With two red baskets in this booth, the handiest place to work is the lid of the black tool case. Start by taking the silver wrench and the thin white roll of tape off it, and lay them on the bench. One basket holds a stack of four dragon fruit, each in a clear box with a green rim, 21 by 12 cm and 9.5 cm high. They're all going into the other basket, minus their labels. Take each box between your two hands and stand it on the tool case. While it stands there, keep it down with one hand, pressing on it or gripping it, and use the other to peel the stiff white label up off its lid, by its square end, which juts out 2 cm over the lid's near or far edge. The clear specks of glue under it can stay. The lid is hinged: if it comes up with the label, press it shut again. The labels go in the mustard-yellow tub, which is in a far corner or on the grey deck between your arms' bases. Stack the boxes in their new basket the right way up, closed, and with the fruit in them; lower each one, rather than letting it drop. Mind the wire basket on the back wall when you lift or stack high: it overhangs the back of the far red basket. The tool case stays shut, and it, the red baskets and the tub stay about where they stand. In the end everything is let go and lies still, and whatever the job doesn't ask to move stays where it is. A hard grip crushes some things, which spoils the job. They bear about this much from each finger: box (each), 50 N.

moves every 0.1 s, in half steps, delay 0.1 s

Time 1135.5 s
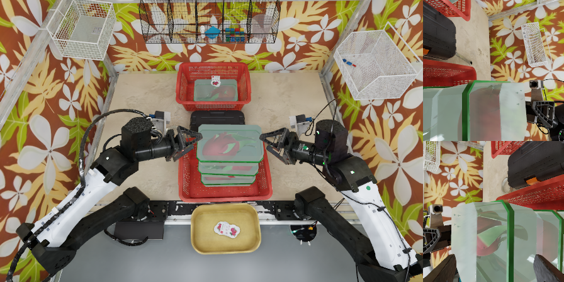C561 R543653337423541548546589499076 L484655338584537540543410495076

R538498512488488491500 L443512526487500517500
R518514520488486487500 L462530533487502519500
R507520526491488484500 L473540539488500521500
R509514544497496480500 L477540551490496522500
R507516560498502476500 L473536567494490523505
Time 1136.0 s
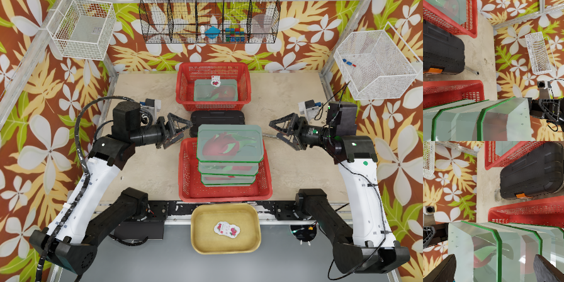C561 R548652348424547544552585499076 L478655350581543540549413494076

R504520570502506473500 L474534571496488522505
R504520576504510472500 L473530573500486523500
R504520582505514470500 L473526579502484522500
R504522587505516470500 L471528585504482525500
R502516586507516470500 L467532588501480526500
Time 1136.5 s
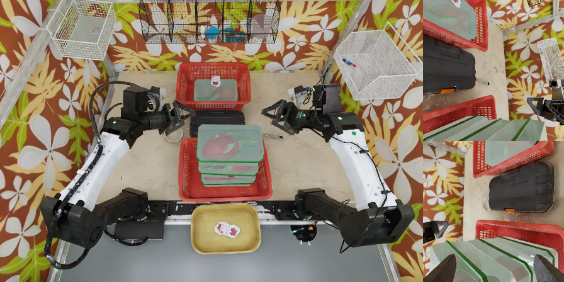C561 R544657364430556544563577501076 L478659365577548542556417493080

R502518586506518472495 L465532587501478526500
R502522586506518472495 L465532589501478526500
R501522584506518472500 L465534587501478526500
R500522585506518472500 L465536589501478526506
R500520587507516470500 L465538589501476526506
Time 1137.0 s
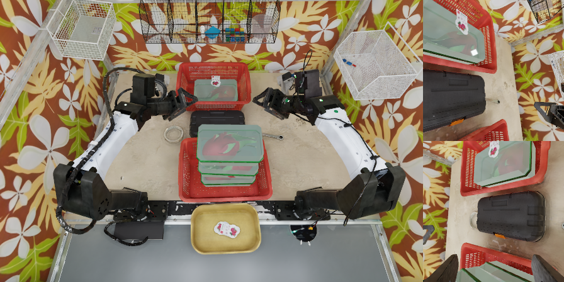C561 R540661382440562550573568503071 L479662382571552548563423491083

R498520585505516470500 L465536587499476525500
R498522585505516470500 L465538587498476527500
R499524583505516470500 L467538588498478527500
R502526580505516470500 L468540586498478527500
R502526580503516469500 L469544584498478527500
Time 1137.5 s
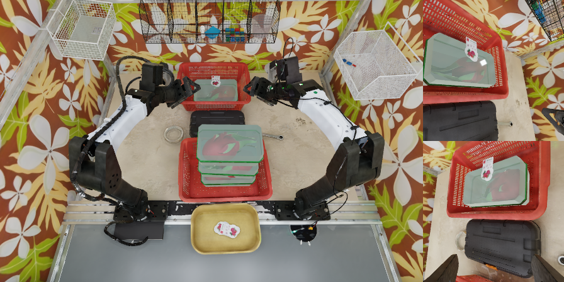C561 R533665399449567555581558505071 L479666400563555555570429491086

R502526580503516469500 L469546583498478527500
R501526579503516469500 L472544581497478526500
R501530577503516469495 L474544582497478526506
R501530577501516468495 L474546582497478526506
R504530576501516468500 L473548579496478528500
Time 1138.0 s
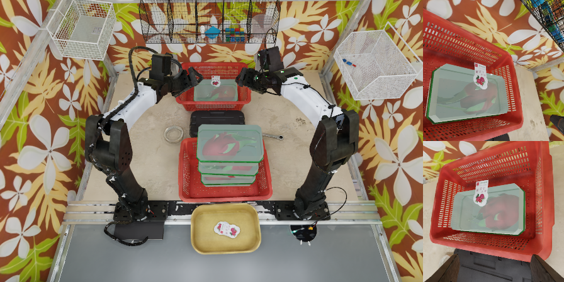C561 R527669417460569560588547505067 L480670417554556562576436491091

R508534571498516470500 L471554572492480527500
R513542556493514472500 L470556564491482524500
R517546540489514472500 L469556550489484524500
R519544528488512474500 L466554539488484521500
R523538513487512478500 L468548524486484520500
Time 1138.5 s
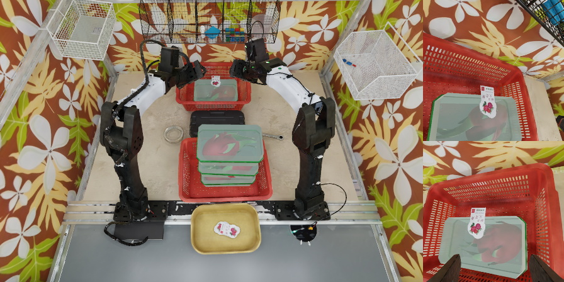C561 R523673432468569565592539505067 L481674430549557566581441491091

R525540503484510479500 L467548515483486517500
R526542499483510483500 L467550509481488516500
R526544499482508485500 L466556505479490516500
R527546495480508484500 L465562502477490515500
R527544495480508484500 L464562499477490515500
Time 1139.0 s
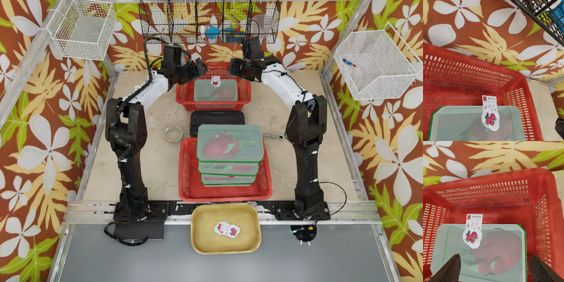C561 R522676435470571564593536504067 L482676434548558566582443491091

R527542495482508485500 L464560499477490515500
R528542493481508487500 L464558499477490515500
R529540490481508487500 L465552498477490515500
R530536488483508487500 L463550495478490513500
R531530486485508488500 L463546491478490513500
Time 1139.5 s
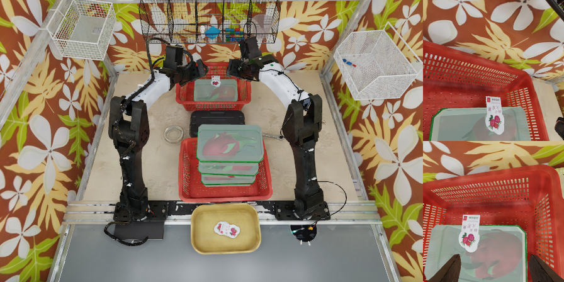C561 R521678437471573562594535503067 L482678436547559565582444491091

R531526486485508488500 L462546488478488513500
R531526486485508488500 L464544489479490511500
R531526486485508488500 L464544489481488512500
R528526487487508489500 L468542488481490512500
R522524487488506491500 L470538489483490511500
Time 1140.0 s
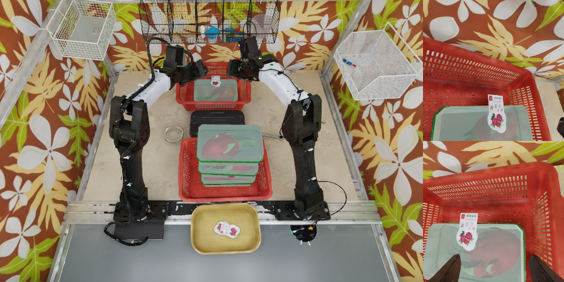C561 R522680436473575561594533502067 L482680436546562564583445494091

R517518489492504493500 L476528489486494508500
R513510494495504496500 L485518490490496505500
R507504498 L492510493495498502500
L500504496
hold
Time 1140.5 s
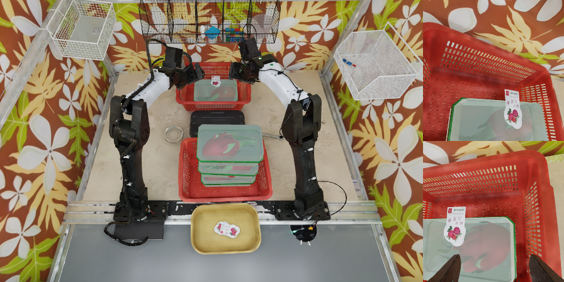C561 R524682434477578558596529499067 L478684435541568561586448500091

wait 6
R490522498497496503500 L511524500494506500500
R482544496492494504500 L520550499487510500500
R479564494490492503500 L522572499485512501500
R477574492489492502500 L522576498485512499500
R479566492489494502500 L520558497488512498500
R482548496495494502500 L518540498492510497500
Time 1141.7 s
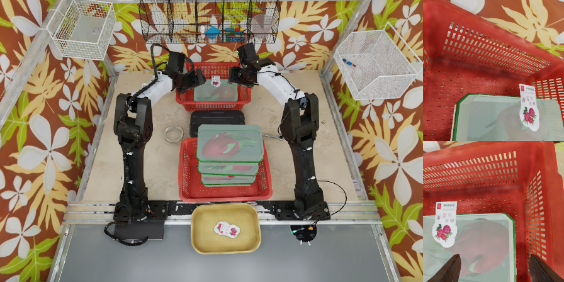C561 R524691434477581554596528498067 L479696435542573555586449501091

R484534498 L515530499497508497500
R484528496 L515526501499506497500
R484524498 L513524500499506497500
R484518498499496504500 L511524498499506497500
R482518497 L515530495497506497500
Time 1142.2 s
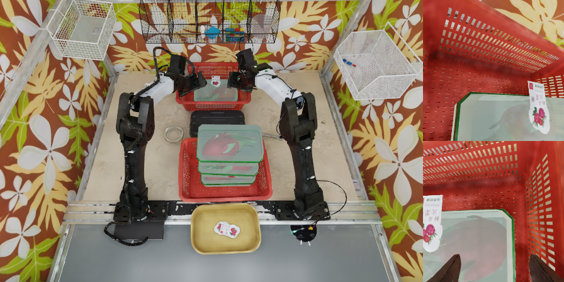C561 R523696434477581553596529498067 L480699436543573554586449500091

R481520495 L515532495496506499500
R481522495 L517534494496504499500
R479520494 L517536494496504499500
R479520492 L514532492494504498500
R482518491 L511526493494504498500
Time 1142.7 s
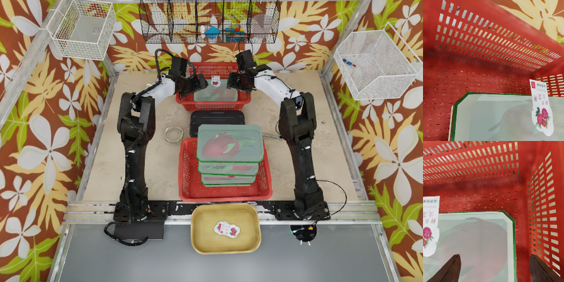C561 R523698435476581553596529498067 L482701436544572554586449499091

R482516491 L507522494
R484514492 L507520494
R485514490 L507520494
R485512490 L507520494
R486512491 L505518493
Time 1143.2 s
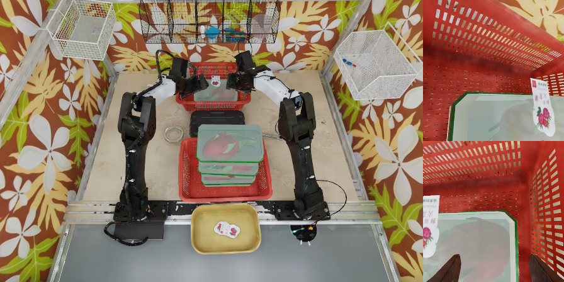C561 R522699435476581553596529499067 L482702436545572553585448498091

R491506495 L502514494
R496502499 L500510496
L497506497
L497506497
L497504497
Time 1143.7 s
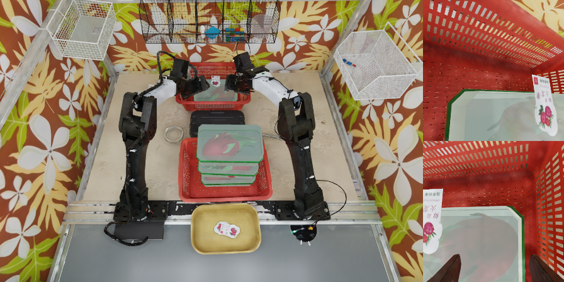C561 R520700434474581552595530500067 L483704435546572552585447498091

L500504496
L499504497
L499504497
L497504497
L499504497
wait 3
R500508500 L494510498
R498516499 L492516497
R488518498 L503516499
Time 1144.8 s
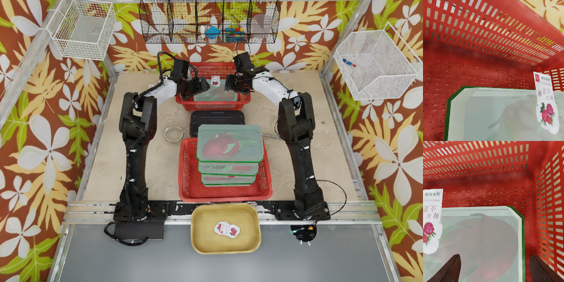C561 R520700434474581552595531500067 L484705434546573550585447498091

R478520496 L512512502
R463514491499494502500 L529508496503502499500
R447508487500488506500 L541502494504508495500
R440502484501486509500 L555496490505512493500
R428496482502482511500 L567490486503514491500
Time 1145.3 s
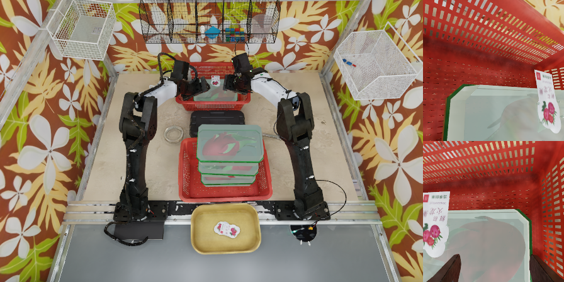C561 R518700435473580554595532500067 L484705434546572551585447498091

R421480483503480514500 L571478488506516489500
R414464485507480515500 L577466488509518488500
R414434490515482518500 L578436491516516487500
R414404491523482519500 L577408492521512484500
R414382491528484521500 L577388494527510484500
R414384491528484521500 L577388492527512484500
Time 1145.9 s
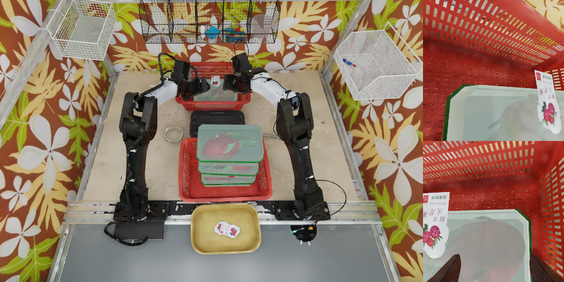C561 R518700435475580555595530499067 L484705435545573552586448499092

R414386491526482522500 L577390492526514482500
R414386490525480524500 L577392494525516479500
R414386490525480524500 L576392496525518479500
R414364491531482526500 L576370496531514480500
R414364491531482526500 L576370496531514480500
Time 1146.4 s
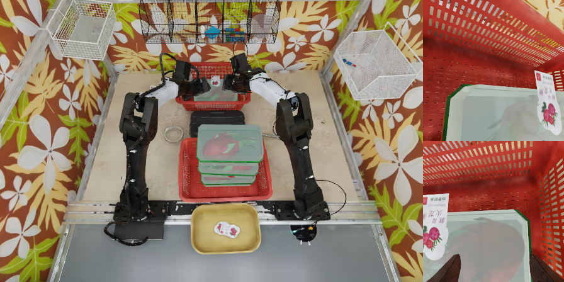C561 R518699435477579556596529499067 L484704434542573554586449501092

R415368492531482526500 L575374498531516480500
R415380492526480527500 L575386500529518479500
R415372492530482528500 L575378500532516478500
R415378492528480528500 L575384500531518480500
R416380490528480528500 L575384500531518480500
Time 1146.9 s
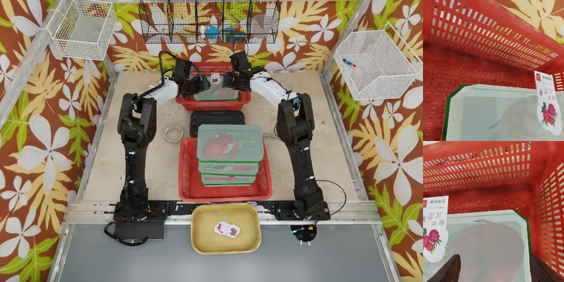C561 R518695436478577560596528499067 L484700434541572557586450502092

R416382490528480529500 L576388503529520479500
R415366492532480529500 L576372503534516478500
R416370490530480528500 L576376503534516478500
R414372490530480528500 L574378502534518478500
R414378490528480529500 L574384502532518478500
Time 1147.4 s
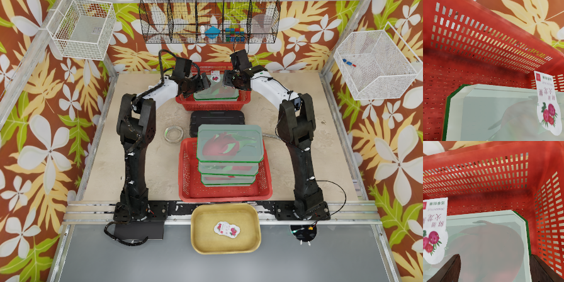C561 R518691436479575563596528499067 L484696434540570559586449501092

R413366487528480529500 L573370499531518480500
R414372485526478529500 L573378499529518479500
R414374485526478529500 L573378499529518479500
R414376485526478529500 L573380499529520479500
R414378485524478528500 L573384499529520479500
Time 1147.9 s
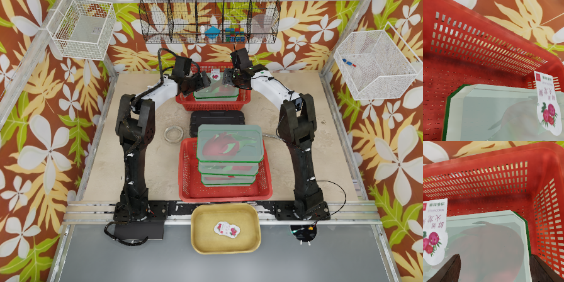C561 R518689436479574564596528499067 L484694434540569560586449501092

R414380485524478528500 L573386499529520479500
R414382485524478528500 L575386500529520479500
R414382485524478528500 L575386500529520479500
R414382485524478528500 L574386502529520479500
R414382485524478528500 L575386500529520479500
R414382485524478528500 L575386500529520479500
R414382485524478528500 L575386500529520479500
R414382485524478528500 L573386499529520479500
R414382485524478528500 L575386500529520479500
R500500500500500500500 L500500500500500500500
hold
R494496498 L504496500
R496494500 L508486507505502498500
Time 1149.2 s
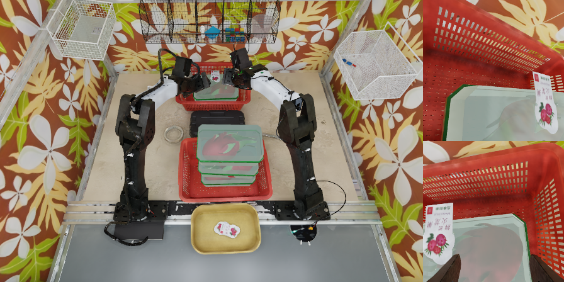C561 R517689436478574564596529500067 L484696432539572558587451503092

R504496501 L507480511508502496500
R519498507 L497482514508498496500
R526498510501506498500 L493484514507498498500
R524498509501506498500 L493486512505498498500
R519498507501506498500 L492488510
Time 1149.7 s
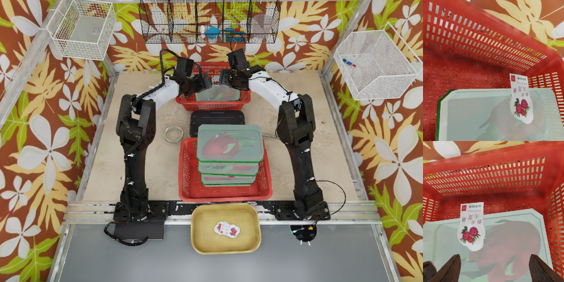C561 R514688435475573563595530503067 L486695432541570559586450500092

R518498504 L495490507
R512498502 L496490505
R506498500 L496492505
L496494505
L497496503
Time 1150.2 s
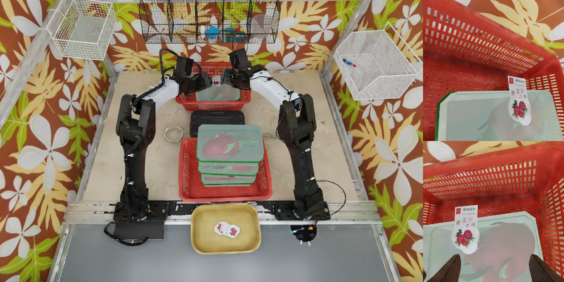C561 R516689436477573564595530501067 L486694433541569560586449499092

hold
L497504497
R498496499 L497506497
R498496499 L497506497
R515500499492492497500 L488514498491496501500
R532504501485484494500 L479524499483492500500
R539514499479478494500 L481536499483492500500
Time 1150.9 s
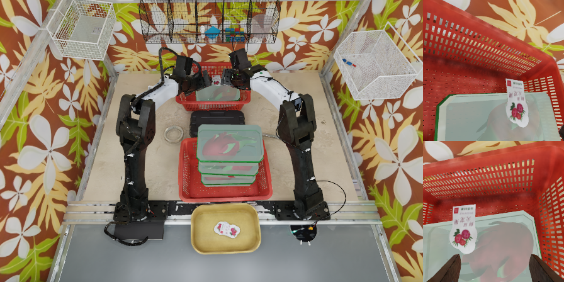C561 R518689435477575562596529501067 L485693434541569560586448501092

R538526501475476493500 L488552498480496501500
R515562493473478492500 L497568490480500501500
R495588483471480491500 L502570488480504501500
R483592477472482494500 L502558488485504501500
R479574482480486497500 L501546492489502502500
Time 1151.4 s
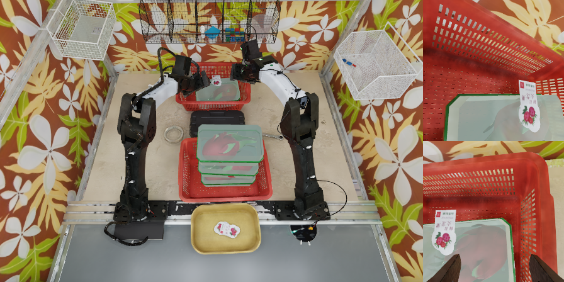C561 R526690438476580554596527504067 L484698434541572556585448505092

R479554488485488499500 L502538494491502501500
R479544492490490498500 L502540494493500502500
R479540492492490499500 L502536494493500502500
R479546492492490499500 L502538494493500502500
R477548492492490499500 L504542495493500502500
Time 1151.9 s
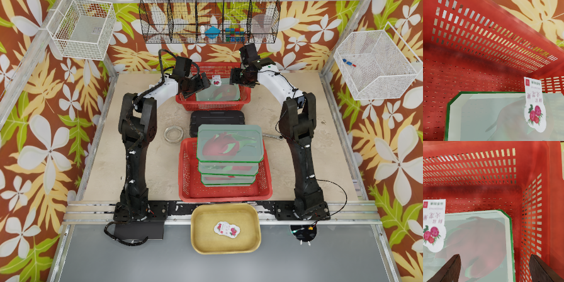C561 R525693437475582552596526504067 L484699434541573555585448505092

R477552494492490499500 L507544494493500502500
R477552492492492499500 L505544493493500502500
R479550492492492499500 L505540493493500502500
R479550492492492499500 L503536491493500502500
R481544493492492499500 L503538491493500502500
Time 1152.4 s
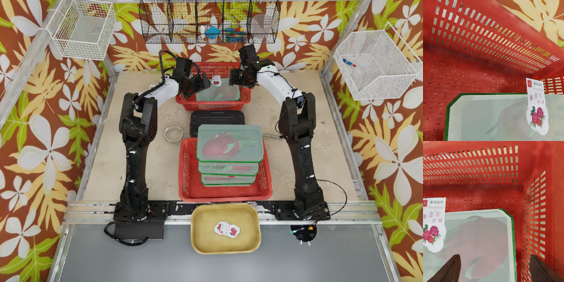C561 R525694437475582552596526505067 L484700435541572555585448505092

R483544494492492499500 L503538491492500504500
R483544494492492499500 L503538491492502504500
R483540494492492499500 L502536490492500504500
R489524496496494500500 L499526491495500502500
R496506499 L498512493
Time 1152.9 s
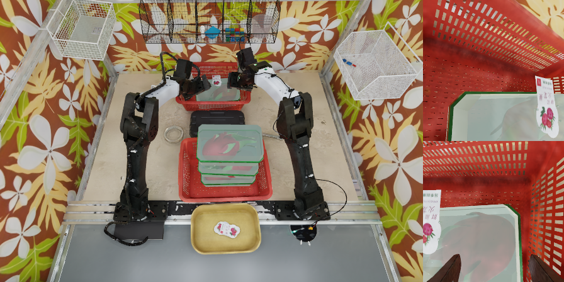C561 R522700436473583548596527507067 L484705434541574553585449507092

R504500500
R506500500
R506500500
R504500500
hold
R492508497 L508508496
R482518497 L514516497499498502500
R464514493500494504500 L531510492501504496500
